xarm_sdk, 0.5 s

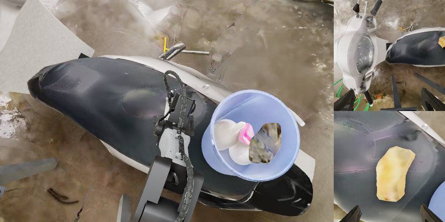R 412 -206 888, 24 -9 -97, 46 -86 20, 82. L 275 271 1321, 48 -1 -87, -3 -100 -1, 93. Camera 280 -104 1853, 16 -6 -99, 44 -89 13
right.set_servo_cartesian([411.7, -206.4, 888.1, 168.5, -9.7, 30.2])
right.set_gripper_position(748)
left.set_servo_cartesian([274.7, 271.4, 1321.4, -179.6, -29.0, -1.8])
left.set_gripper_position(850)

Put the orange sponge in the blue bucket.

right.set_servo_cartesian([422.9, -212.1, 843.7, 168.1, -9.9, 30.7])
right.set_gripper_position(743)
left.set_servo_cartesian([274.7, 271.5, 1321.5, -179.6, -29.0, -1.8])
